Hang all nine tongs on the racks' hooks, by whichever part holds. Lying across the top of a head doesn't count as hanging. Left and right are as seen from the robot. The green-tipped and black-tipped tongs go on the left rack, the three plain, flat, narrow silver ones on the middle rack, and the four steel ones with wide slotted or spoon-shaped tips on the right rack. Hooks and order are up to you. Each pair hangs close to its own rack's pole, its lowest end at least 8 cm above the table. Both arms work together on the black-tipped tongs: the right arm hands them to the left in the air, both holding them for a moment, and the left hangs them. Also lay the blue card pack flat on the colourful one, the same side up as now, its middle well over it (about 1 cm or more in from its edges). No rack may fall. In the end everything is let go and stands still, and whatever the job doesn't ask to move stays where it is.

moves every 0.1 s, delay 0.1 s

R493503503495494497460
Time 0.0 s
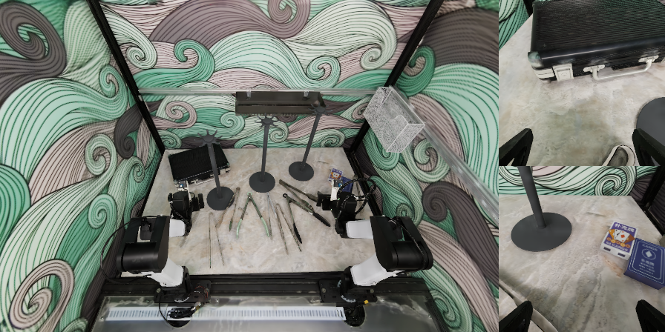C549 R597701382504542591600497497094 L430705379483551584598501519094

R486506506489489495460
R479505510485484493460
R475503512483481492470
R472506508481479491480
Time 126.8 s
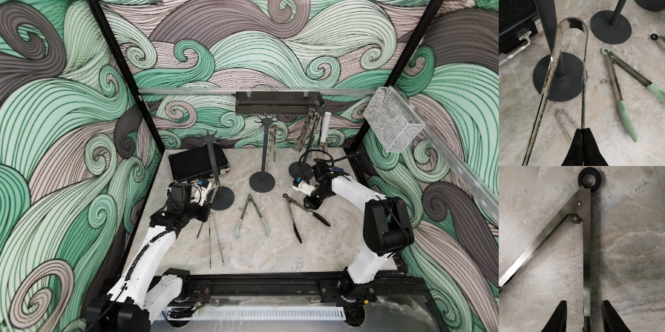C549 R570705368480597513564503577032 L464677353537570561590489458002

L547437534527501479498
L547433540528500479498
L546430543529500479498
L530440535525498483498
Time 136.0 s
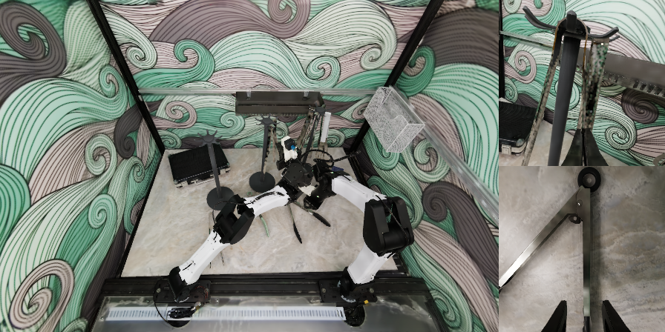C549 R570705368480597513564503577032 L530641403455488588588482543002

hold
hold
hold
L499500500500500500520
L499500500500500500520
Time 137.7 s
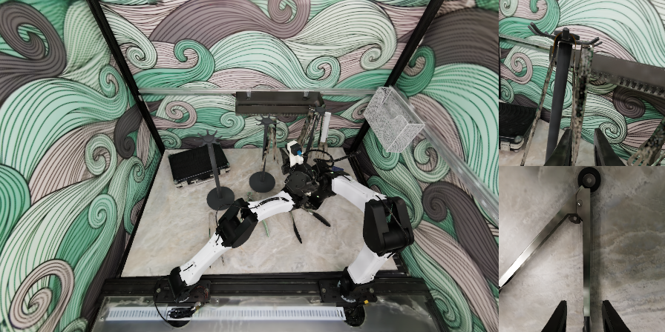C549 R570705368480597513564503577032 L535640397458487590590482539021

L493506501498497499500
L493502501499497498500
L494501501
L496500501
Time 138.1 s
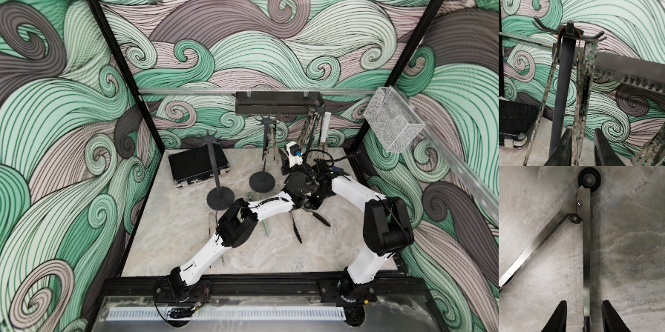C549 R570705368480597513564503577032 L534641396456488589589482541021

hold
hold
hold
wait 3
L498498494
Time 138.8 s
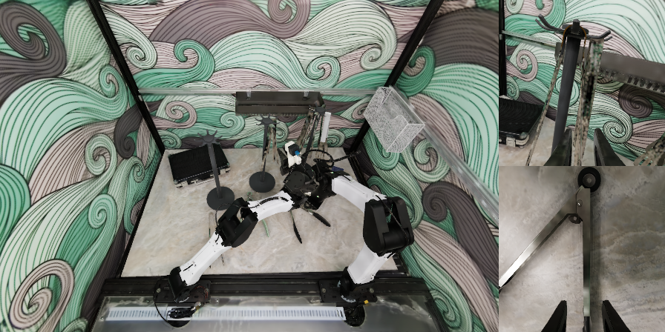C549 R570705368480597513564503577032 L533642397455489589589482543021

L494496488
L487505485497503502500
L480507483494505502500
L472502482492507498500
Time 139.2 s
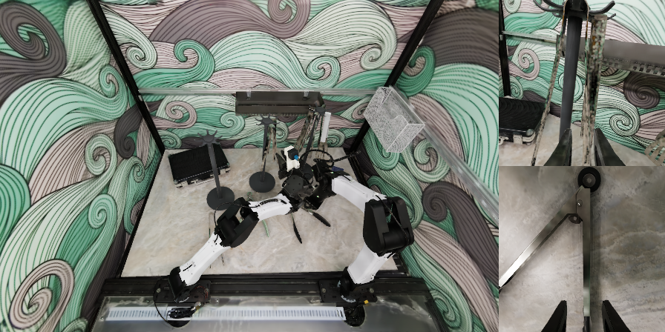C549 R570705368480597513564503577032 L531649395456490589590491543021

L471500483492509493500
L475507485492510493500
L476522487489510494500
L474533488486508495500
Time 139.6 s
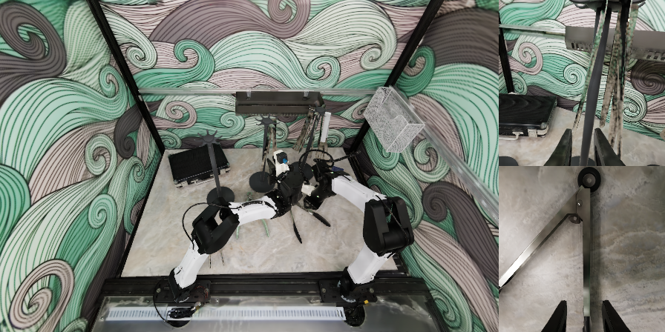C549 R570705368480597513564503577032 L522650389462499593592494537021

L469535487483507495500
L475522488488505494500
L473518484488503493500
L472519481487502493500
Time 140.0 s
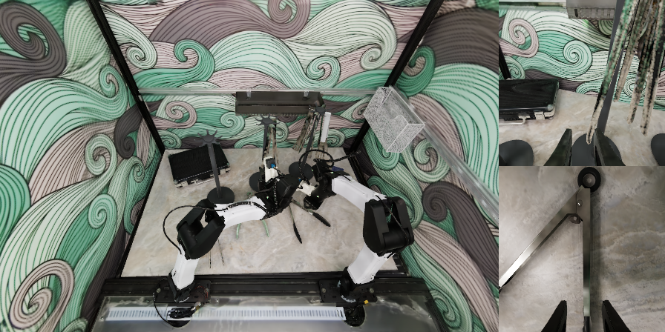C549 R570705368480597513564503577032 L515661386469513594595498532021

L466522477485502493500
L472514482489501494500
L471514481488500493500
L471516479487500492500
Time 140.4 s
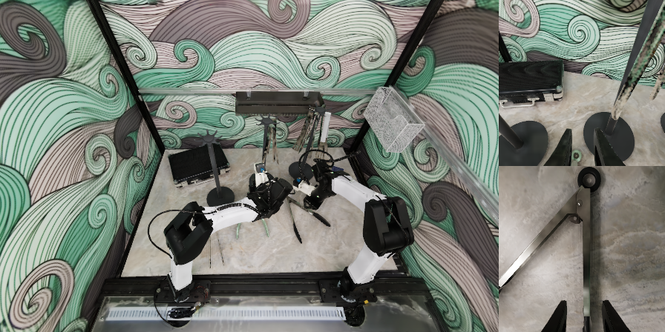C549 R570705368480597513564503577032 L507668381472527592596499529021

L466521474484500493500
L464521471483499493500
L465521470483499492500
L467522471483499493500
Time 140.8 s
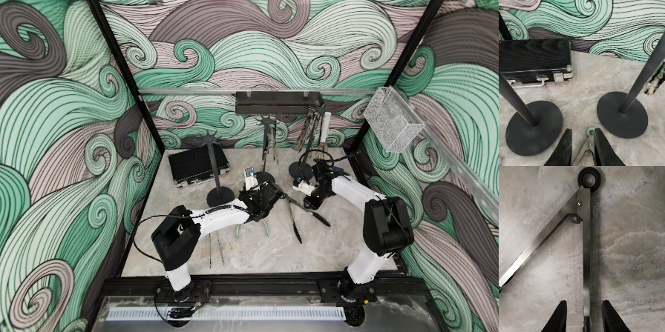C549 R570705368480597513564503577032 L498675375474543587596500529021

L467523470482499493500
L468523469482499492500
L471520470483499493500
L472520469483499493500
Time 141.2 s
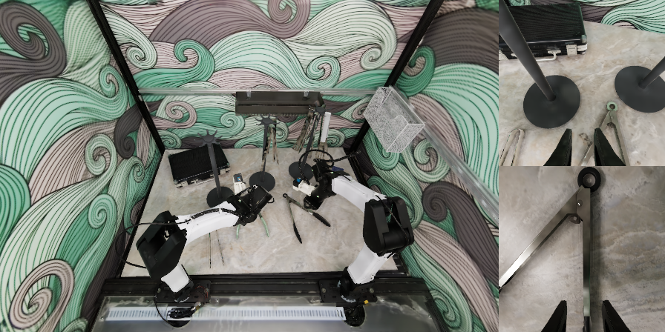C549 R570705368480597513564503577032 L489683367477559577596500529021

L472521469482499493500
L474520470483499493500
L474521469482499493500
L475522467481499493500
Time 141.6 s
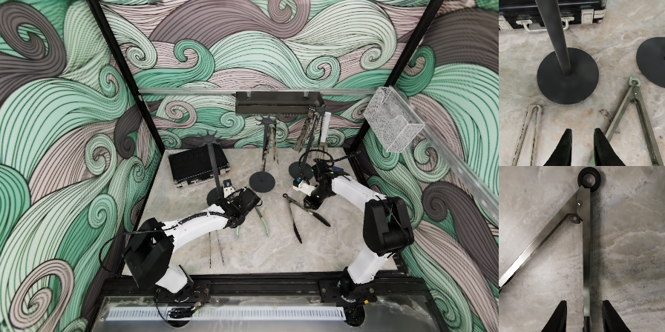C549 R570705368480597513564503577032 L481690359480573565596500529021

L478519469483499494500
L478519468482500494500
L480518469483500494500
L479517469484501495500
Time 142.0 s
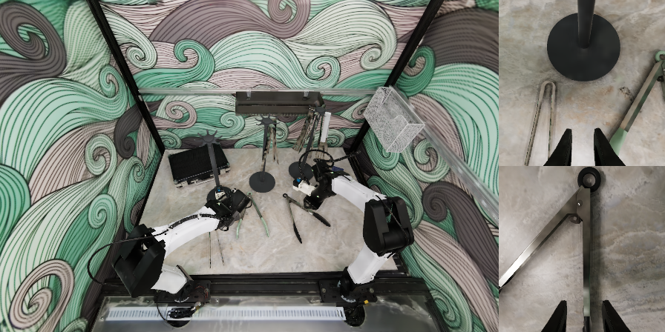C549 R570705368480597513564503577032 L474696351484585551595500531021

L486511476488501496500
L489509479490502497500
L491507482491501497500
L489508481491501498500
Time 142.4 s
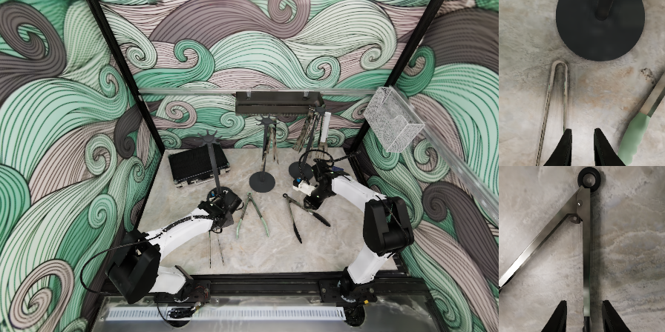C549 R570705368480597513564503577032 L470700345488591539595499531021

L489506483492501498500
L490505484494501499500
L491504486495500499500
L492504486495500499500
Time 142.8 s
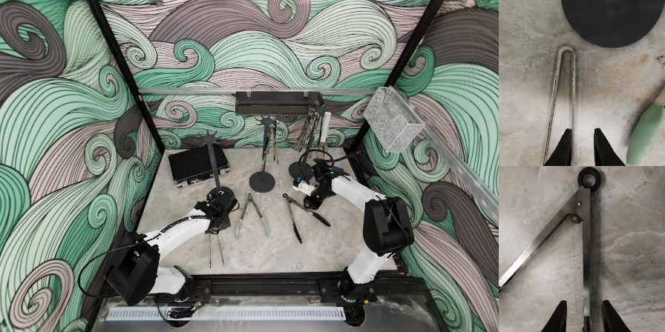C549 R570705368480597513564503577032 L468703342490594532595500530021

L491503487495500499500
L491503487496500499500
L493501490
L495500492
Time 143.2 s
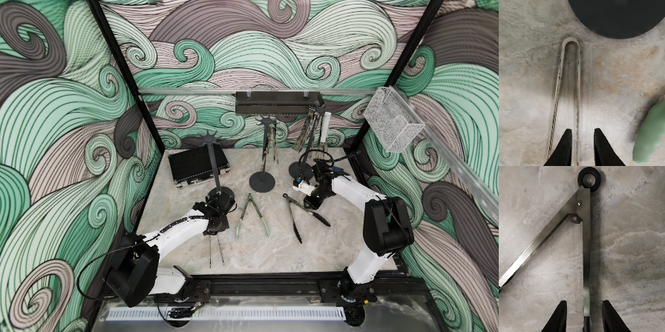C549 R570705368480597513564503577032 L467704340492596528595499530021

L495499494
L495498494
L495498494
L495498494
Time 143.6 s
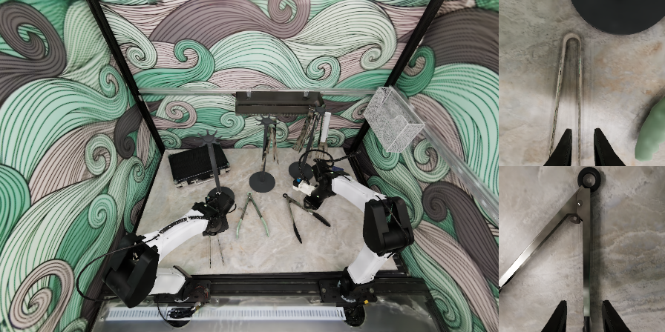C549 R570705368480597513564503577032 L466705339492596527596499529021

L496499496
L497500497
L498501498
hold
